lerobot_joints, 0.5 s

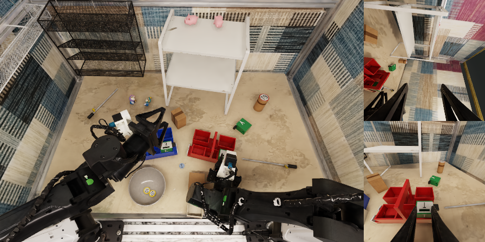R joints 71 88 29 -15 77 73, 227 -150 107, 94 -26 -23, -26 -96 1, 28. L joints -49 57 35 19 -14 -95, 273 60 302, 82 -57 -6, 10 3 99, 60. Camera -2 0 744, 52 1 -86, 0 -100 -1
{"right_j1.pos": 71.3, "right_j2.pos": 87.5, "right_j3.pos": 29.0, "right_j4.pos": -15.0, "right_j5.pos": 76.8, "right_j6.pos": 73.2, "right_grip.pos": 30, "left_j1.pos": -49.1, "left_j2.pos": 56.7, "left_j3.pos": 35.2, "left_j4.pos": 18.7, "left_j5.pos": -14.5, "left_j6.pos": -94.5, "left_grip.pos": 64}

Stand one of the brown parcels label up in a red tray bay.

{"right_j1.pos": 60.9, "right_j2.pos": 72.4, "right_j3.pos": 35.1, "right_j4.pos": 5.0, "right_j5.pos": 51.5, "right_j6.pos": 23.1, "right_grip.pos": 29, "left_j1.pos": -49.1, "left_j2.pos": 56.7, "left_j3.pos": 35.2, "left_j4.pos": 18.7, "left_j5.pos": -14.5, "left_j6.pos": -94.5, "left_grip.pos": 63}
